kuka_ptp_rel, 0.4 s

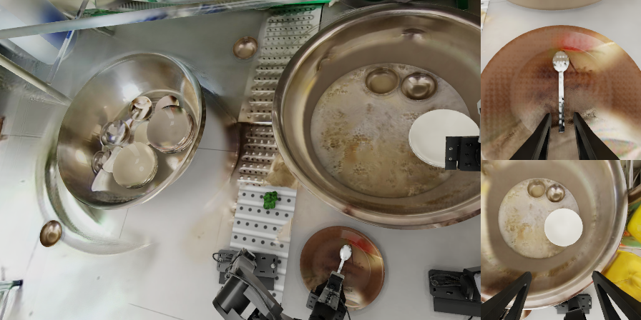R joints 16 77 99 -83 9 14, 279 -254 309, 47 -1 -88, -1 -100 0, 92. L joints -124 110 54 -49 -43 -111, -37 38 17, 68 -24 -69, -33 -94 0, 34. Camera 0 8 1059, 30 31 -90, 10 -95 -30

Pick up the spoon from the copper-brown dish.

L: PTP_REL {A1 0.04, A2 -1.11, A3 0.21, A4 -1.13, A5 0.06, A6 0.15}
L: GRIP(0.0)
